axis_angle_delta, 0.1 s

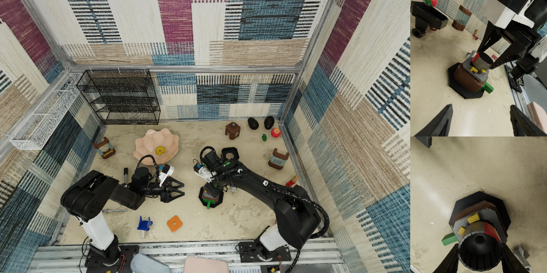R 236 -104 93, 18 22 -96, 78 -63 0, 48. L 237 34 86, 1 -99 -15, -83 -10 56, 67. Camera -132 -73 893, 64 -1 -77, -3 -100 -1

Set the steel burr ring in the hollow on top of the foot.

right position: 0.0 -0.1 -1.2; rotation: -0.23 0.63 -0.74 0.4; gripper: 3.7
left position: 0.0 0.0 0.0; gripper: 6.7
